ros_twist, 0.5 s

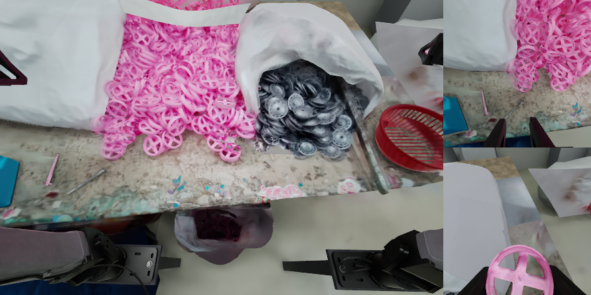R 492 -510 233, 84 -21 -51, -24 -97 0, 64. L 280 437 305, 48 -2 -88, -1 -100 2, 27. Camera 6 52 522, 53 1 -85, 2 -100 0

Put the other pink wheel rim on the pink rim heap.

right_twist: {linear: {x: -0.069, y: 0.269, z: 0.064}, angular: {x: 0.01, y: -0.01, z: 0.43}}
right_gripper: {position: 0.046}
left_twist: {linear: {x: 0.000, y: 0.000, z: 0.000}, angular: {x: 0.00, y: 0.00, z: 0.00}}
left_gripper: {position: 0.028}
